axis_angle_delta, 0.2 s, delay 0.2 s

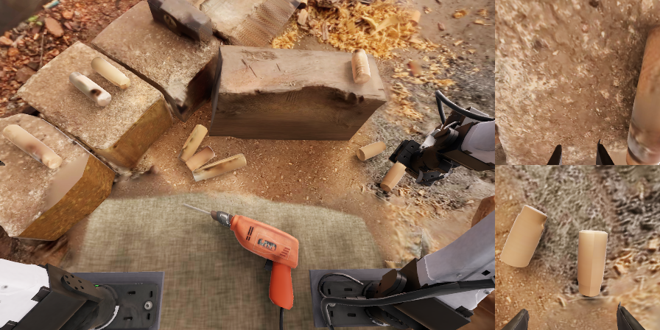R 312 -447 106, 23 -12 -97, -64 -77 -6, 68. L 274 553 213, 9 2 -100, 82 -58 6, 25. Camera 64 -5 768, 36 -2 -93, -1 -100 2

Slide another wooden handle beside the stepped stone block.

right position: -1.8 -0.7 -1.5; rotation: -0.28 0.82 -0.49 4.9; gripper: 6.8
left position: 0.0 1.8 -1.0; rotation: 0.89 0.44 0.11 3.6; gripper: 2.4
